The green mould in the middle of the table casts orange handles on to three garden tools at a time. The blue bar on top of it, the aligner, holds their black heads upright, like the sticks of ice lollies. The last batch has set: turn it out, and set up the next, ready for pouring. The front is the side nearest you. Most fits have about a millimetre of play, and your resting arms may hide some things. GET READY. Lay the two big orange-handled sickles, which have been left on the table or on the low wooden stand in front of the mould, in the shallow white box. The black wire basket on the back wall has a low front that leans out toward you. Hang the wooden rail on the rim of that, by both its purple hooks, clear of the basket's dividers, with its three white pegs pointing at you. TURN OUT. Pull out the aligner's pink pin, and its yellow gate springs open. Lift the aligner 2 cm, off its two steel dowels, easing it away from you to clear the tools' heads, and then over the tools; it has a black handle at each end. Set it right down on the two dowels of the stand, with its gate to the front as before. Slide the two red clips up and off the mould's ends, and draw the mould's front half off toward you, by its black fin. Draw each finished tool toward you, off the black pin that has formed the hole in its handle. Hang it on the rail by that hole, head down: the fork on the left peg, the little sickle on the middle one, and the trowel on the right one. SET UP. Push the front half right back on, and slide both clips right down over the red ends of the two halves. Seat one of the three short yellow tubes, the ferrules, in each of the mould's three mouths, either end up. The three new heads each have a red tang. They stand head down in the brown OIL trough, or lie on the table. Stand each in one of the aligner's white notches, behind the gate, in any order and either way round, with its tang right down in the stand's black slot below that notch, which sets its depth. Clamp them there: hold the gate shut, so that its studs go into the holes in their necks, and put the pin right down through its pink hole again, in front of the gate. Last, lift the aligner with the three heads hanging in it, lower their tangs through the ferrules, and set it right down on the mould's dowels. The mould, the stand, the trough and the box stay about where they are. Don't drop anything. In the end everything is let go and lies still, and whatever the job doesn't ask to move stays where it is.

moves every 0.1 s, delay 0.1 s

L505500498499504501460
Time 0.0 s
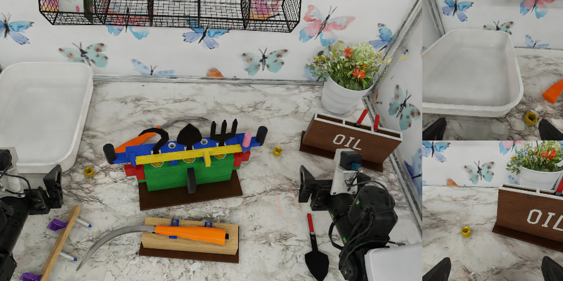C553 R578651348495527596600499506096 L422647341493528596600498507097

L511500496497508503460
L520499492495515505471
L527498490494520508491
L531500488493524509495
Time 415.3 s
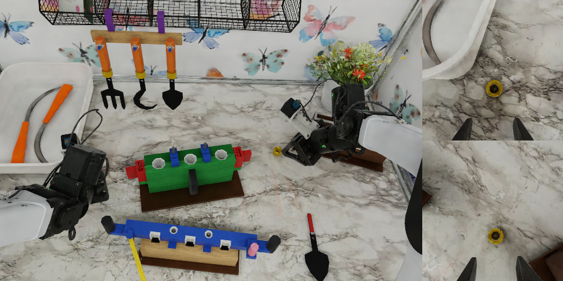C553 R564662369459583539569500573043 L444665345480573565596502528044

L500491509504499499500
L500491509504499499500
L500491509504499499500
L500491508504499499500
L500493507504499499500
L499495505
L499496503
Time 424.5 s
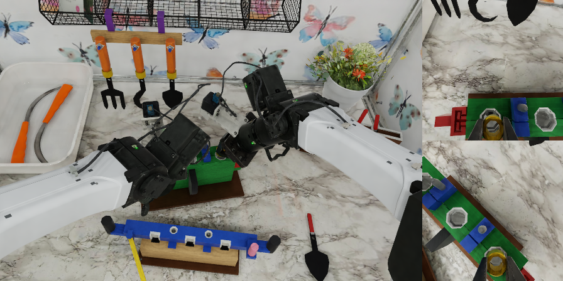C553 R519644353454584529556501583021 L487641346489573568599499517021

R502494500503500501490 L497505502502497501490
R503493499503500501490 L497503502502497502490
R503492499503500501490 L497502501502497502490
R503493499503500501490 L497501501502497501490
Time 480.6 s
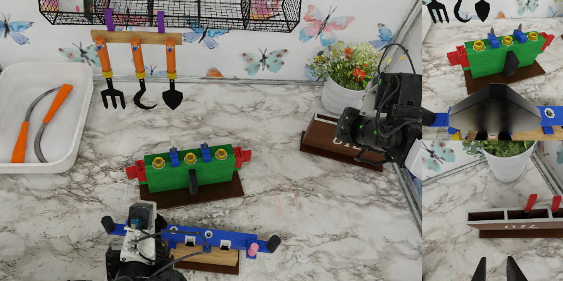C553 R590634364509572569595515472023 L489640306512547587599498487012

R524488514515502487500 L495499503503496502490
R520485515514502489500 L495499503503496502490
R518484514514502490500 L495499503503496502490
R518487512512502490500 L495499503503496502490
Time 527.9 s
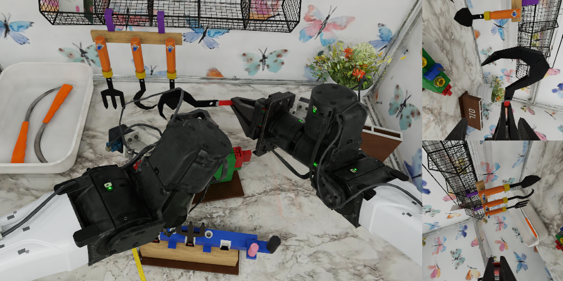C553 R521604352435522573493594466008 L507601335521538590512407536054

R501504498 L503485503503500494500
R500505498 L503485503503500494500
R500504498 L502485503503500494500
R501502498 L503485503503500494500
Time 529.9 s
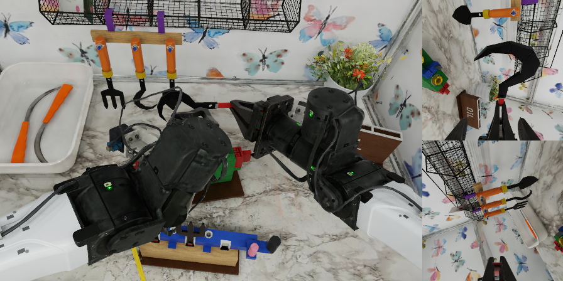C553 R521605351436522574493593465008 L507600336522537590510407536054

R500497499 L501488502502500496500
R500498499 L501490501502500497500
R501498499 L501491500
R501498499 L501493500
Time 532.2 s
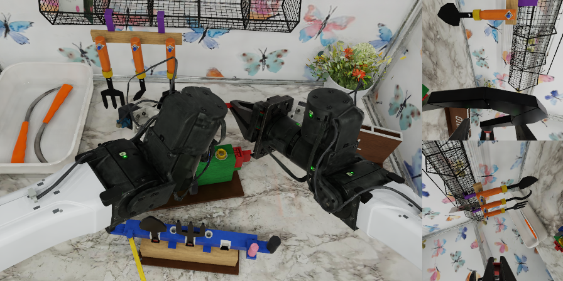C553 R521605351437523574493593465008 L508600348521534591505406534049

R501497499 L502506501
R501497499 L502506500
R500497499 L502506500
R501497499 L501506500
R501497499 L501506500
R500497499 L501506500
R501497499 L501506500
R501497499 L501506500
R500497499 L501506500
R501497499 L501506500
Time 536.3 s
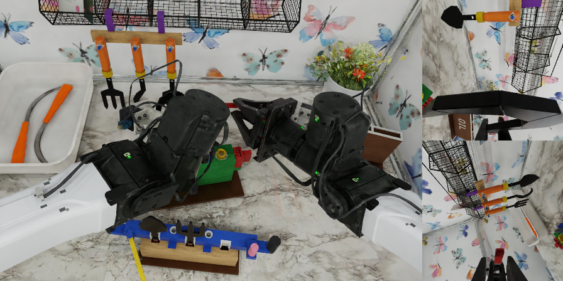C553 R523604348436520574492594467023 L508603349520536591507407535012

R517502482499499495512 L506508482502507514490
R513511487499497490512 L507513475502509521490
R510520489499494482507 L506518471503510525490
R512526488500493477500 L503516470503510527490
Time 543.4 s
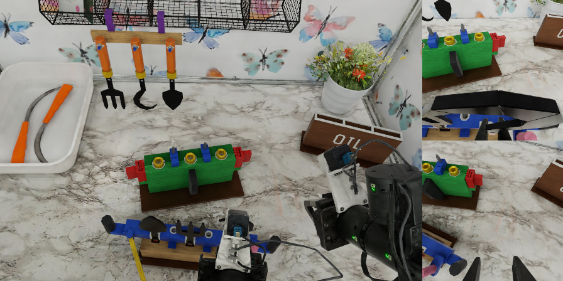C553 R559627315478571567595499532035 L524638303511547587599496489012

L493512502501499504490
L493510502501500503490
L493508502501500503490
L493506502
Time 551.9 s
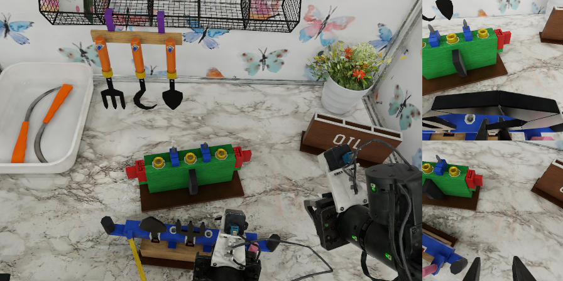C553 R559627315478571567595499532035 L522642305509547588599501489012

L502500500
hold
hold
hold
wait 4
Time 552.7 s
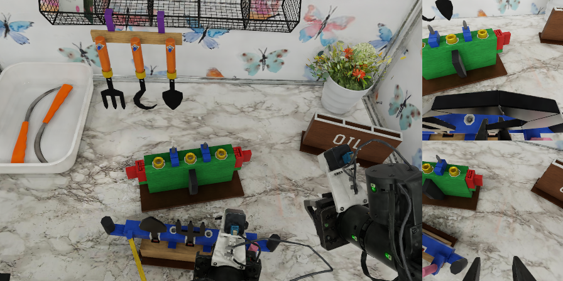C553 R559627315478571567595499532035 L522642306509547588599501489012

hold
L501501500500499499490
L501501501
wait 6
L501503501500499500490
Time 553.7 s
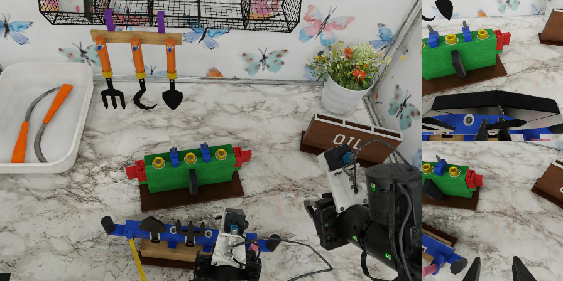C553 R559627315478571567595499532035 L522642306509547588599500489012

L501506501500499501490
L501506501500499502490
L501506500
L500506500500500503490
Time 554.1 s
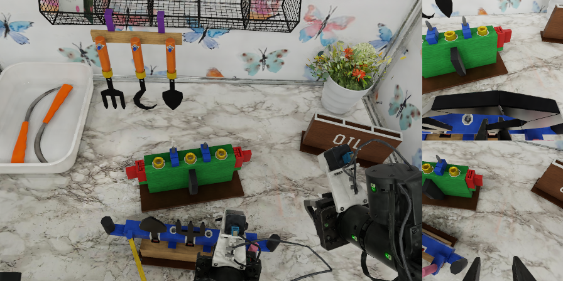C553 R559627315478571567595499532035 L522644306508548588600501490012

L500506500
L500504500
L499502500
hold
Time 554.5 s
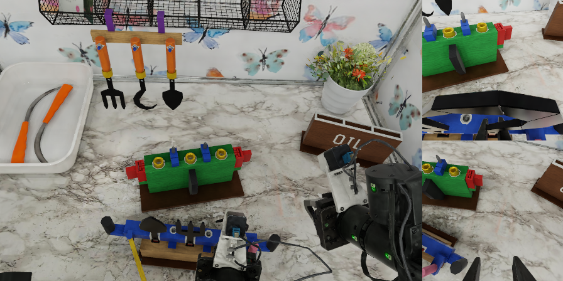C553 R559627315478571567595499532035 L522646306508548587600502490012

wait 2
L499504500
L499508500500500500490
L499512500
L499515500500500499490
L499517500501500499490
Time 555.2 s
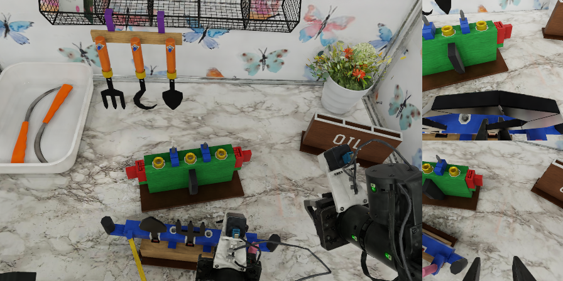C553 R559627315478571567595499532035 L523647306508548587600502490012

L500516500501500498490
L500511500
L500506500
L500502500501500499521
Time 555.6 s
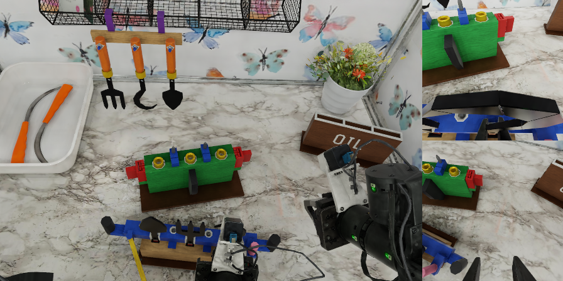C553 R559627315478571567595499532035 L522652306508548588600501490012

L500502500500500499521
L500501500500500499518
L499502500
L498502500
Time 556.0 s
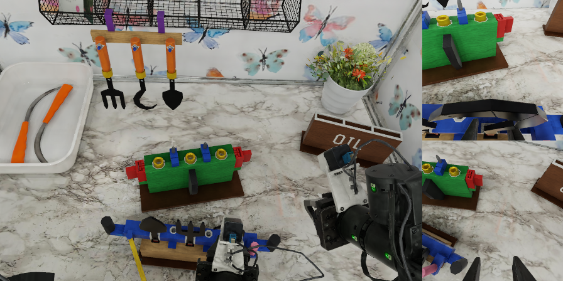C553 R559627315478571567595499532035 L523652306509547588600499490031

L498502500
L497502499
L497502499
L497498493
L496494486
L495485480
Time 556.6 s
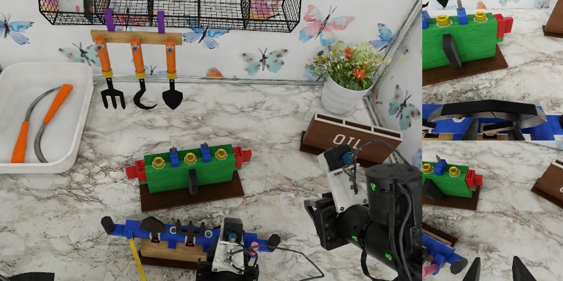C553 R559627315478571567595499532035 L523652306509547588600499491031

L495474475
R491505493 L496462474
R483510487 L495452475
R475517480500500501500 L488460482501502499468
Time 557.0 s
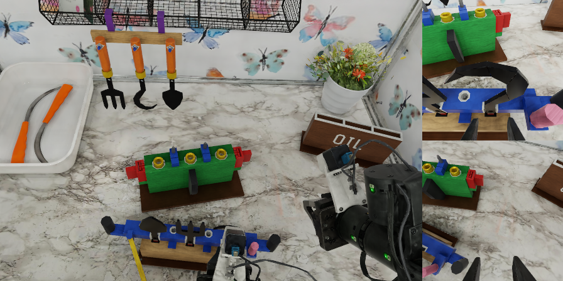C553 R557627314477571566594499533035 L523648299509549587599501490031

R476523477 L481473487500505501468
R483520481500506500500 L478486492500507503487
R484519483500508500500 L475494490498512505500
R484519484501509500500 L476496488496517504500
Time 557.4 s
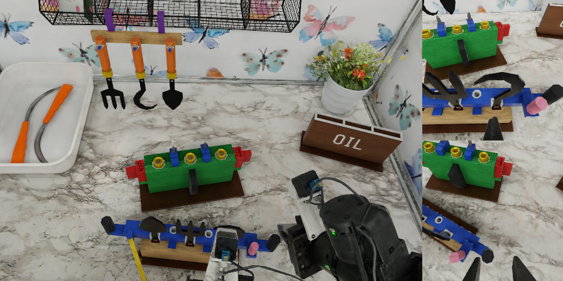C553 R546632305472572564592500540035 L518641296512549587599500486000

R485519485501509500500 L480495487495518503500
R485521485501509500500 L483492486494520501500
R484521486502510500500 L486494485494521501500
R485519487502509500500 L485498485494520503500
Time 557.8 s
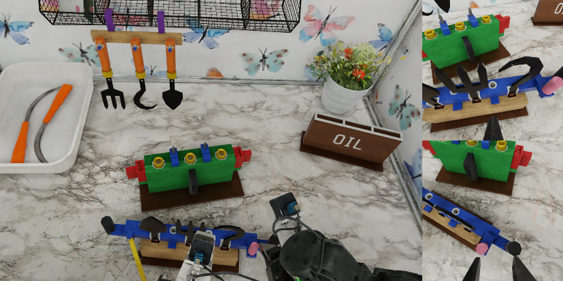C553 R538638298472573563591501541035 L509641293522553582596503472000

R495513494503510500500 L481498485493523504500
R504506502503510501500 L478498484493525504500
R509502505504508501500 L472500482492528504500
R508501505503506500500 L472499479492530504500
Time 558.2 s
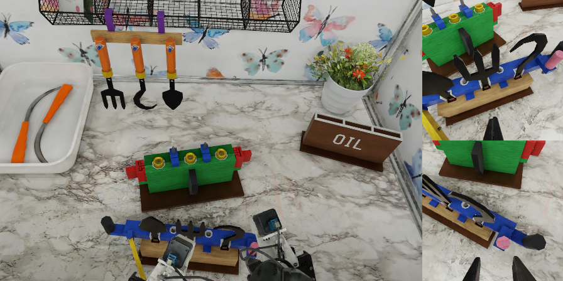C553 R533641295474573563593501537035 L500641289535559573589504455000

R508502504503504499500 L473501478492532505500
R508503503502504498500 L472504476492533507500
R508503503502503498500 L470507474492533509500
R508503503502503498500 L468509472492534510500
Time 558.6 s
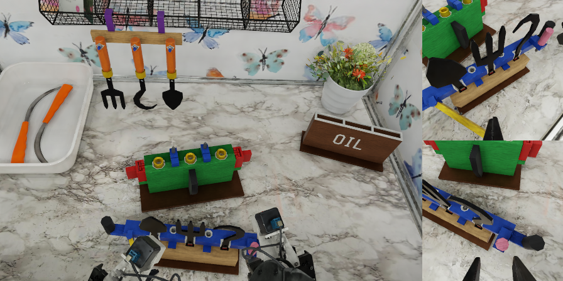C553 R533641295474572564593502536035 L489639286550563559576501435000

R508503502502503498500 L472517472492534510500
R507503502502503498500 L475524472492533509500
R507503502502503498500 L488531475494527507500
R508503503502503498500 L500531478495521504500
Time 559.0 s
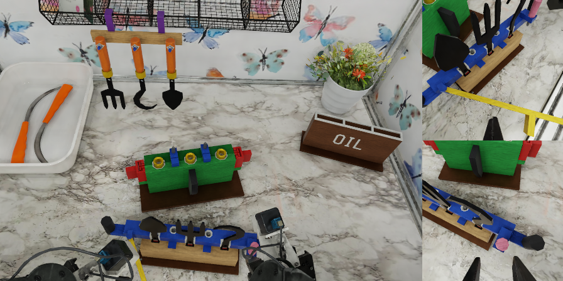C553 R533641295474572564594502535035 L479642283556570544561501421000

R508503503502503497500 L508525482497516501500
R508504503502503497500 L511511489499511498500
R507503502502502497500 L513503494501508495500
R508503502502502497500 L513500496501506494500
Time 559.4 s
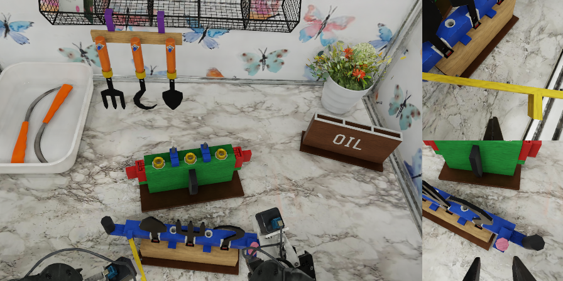C553 R533641295474572564594502535035 L477651280555576535552502415000

R508503502503503497500 L512503496501505494500
R508503502502503497500 L511504496500505495500
R508504503502503497500 L511503496501505495500
R507504502502502497500 L512502496501505495500
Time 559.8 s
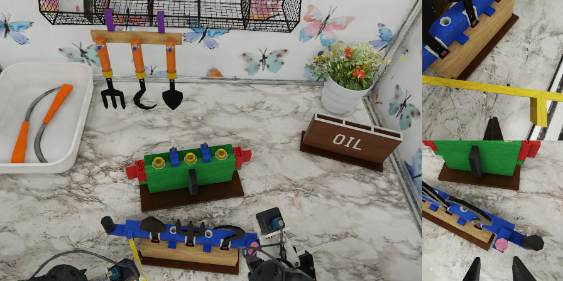C553 R533641295474572564594502535035 L478654280556575535551501414000

R507504502502502497500 L511501496501505495500
R507504502502502497500 L510498496501505495500
R507504502502502497500 L509496496501505495500
R507504502502502497500 L509494496501505495500
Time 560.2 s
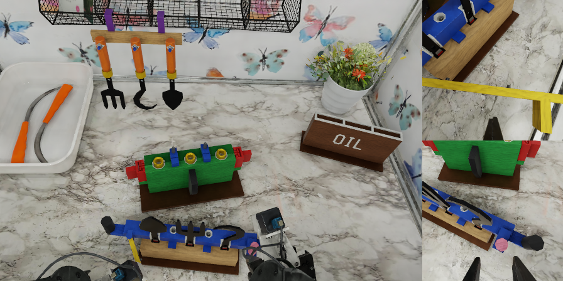C553 R534641295475572565594502535035 L479656280556575535551501414000

R507503502502502498500 L508495496500504495500
R505502501 L507496495500504496500
R503500501 L507496495500504496500
L507496495500505496500
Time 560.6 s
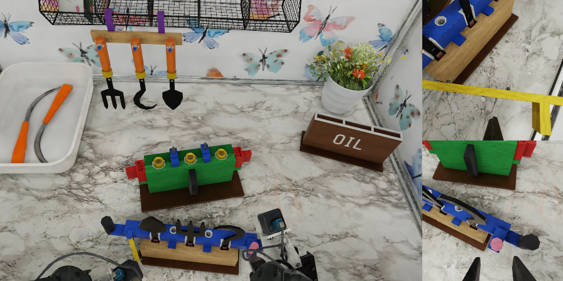C553 R535642296477572566594500534035 L479656280557575535551502414000

L507496495500504496500
L507496495500504496500
L507496495500505496500
L507496495500504496500
L507496495500504496500
L507496495500504496500
L507496495500504496500
L507496495500504496500
L507496495500504496500
L507496495500504496500
L507496495500504496500
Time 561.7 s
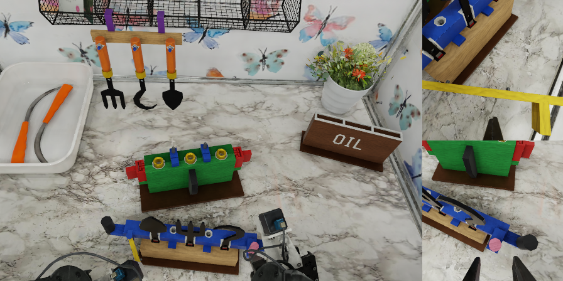C553 R535642296477571566594499533035 L479656280557574535551502414000

L506497495500504496500
L504497496500503497500
L502498498
L502498499
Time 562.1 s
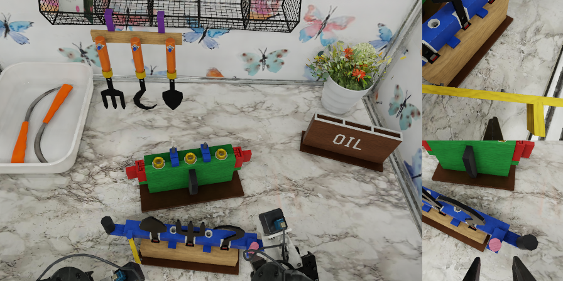C553 R535642296477571566594500533035 L481656279559574533549500413000

L501498499
L501498499
L501498499
R498506504
R497510508
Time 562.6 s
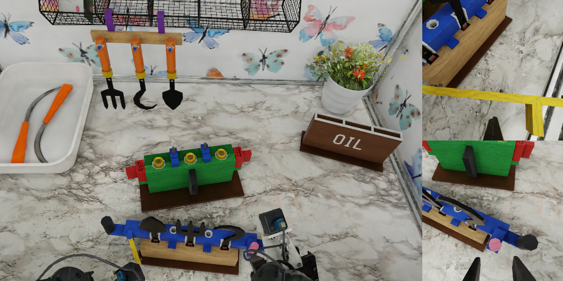C553 R535642296477571566594500533035 L481656279559574533548500412000

R495512510
R493507508
R491505506500497501500
R490504506499497502500
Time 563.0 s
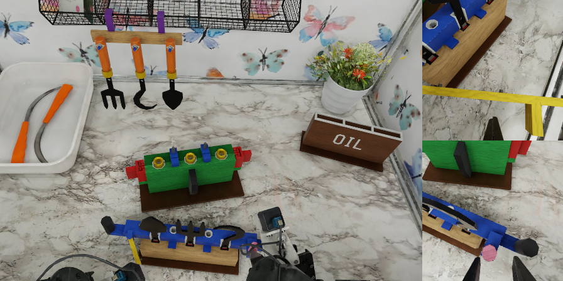C553 R536645298480571567595498531035 L481656279560573533548500412000

R491507506499497501500
R491508505498497501500
R490508505498496501500
R490507505499496501500
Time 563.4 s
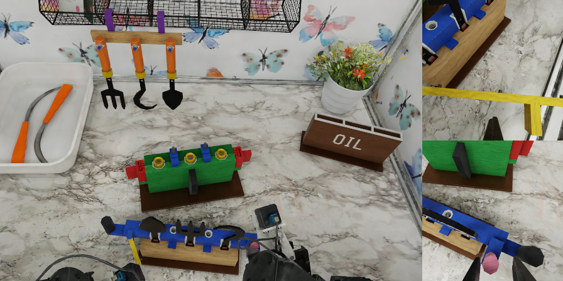C553 R535647300480571568595498530035 L481655279560573532548500412000

R491505503499496501500
R492503501499496501500
R493501500499497502500
R494501500499497501500
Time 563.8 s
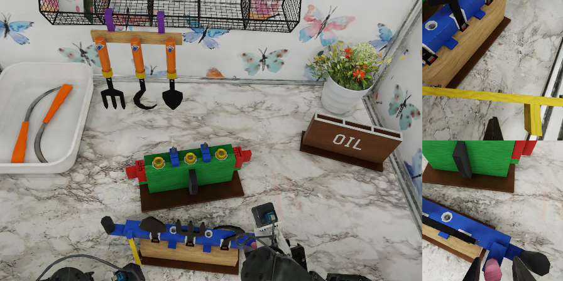C553 R534648302479571568595499531035 L481655279560573532548500412000

R495502499498497501500
R495502499498497501500
R495502499498497501500
R495501499498497501500
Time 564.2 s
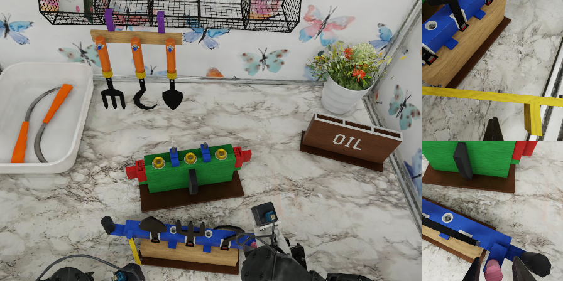C553 R534648302479571567595499531035 L481655279560573532548500412000

R495502499499497500500
R495501499499497500500
R495501499499497500500
R496501499
R495501499
R495501499
R496501499
R496501499
R496501499
R495501499
R496502499
R496501499
R496501499
R495501499
R495501499
R495501499
R496501499
R495502500498497500500
R494502500498496501500
R494501500498496501500
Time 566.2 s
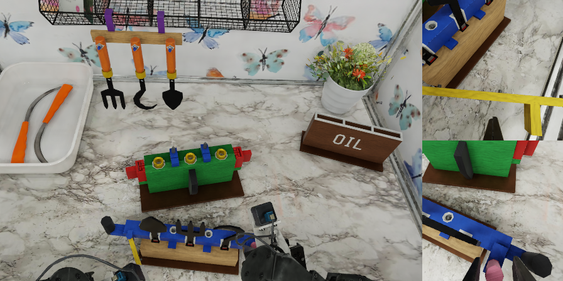C553 R534648302478571567595499532035 L481655279560573532548500412000

R494500500498497501500
R496500499499498501500
R498500499500499501500
R498499499
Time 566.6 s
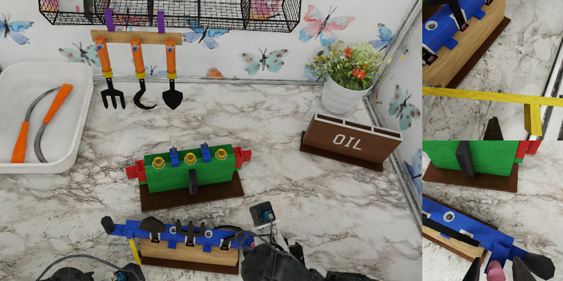C553 R533649302478572566594499533035 L481655279560573532548500412000

R498499500
R498499500
R498499500
R498499500
R498498501
R498499501
R498499500
R498499500
R498499500
hold
R498499500
R498499500
R498499500
R498499499
hold
L509501503
L517501506
R500500500499500500464 L524499510501494497500
R500500500499500500464 L527496513503488494500
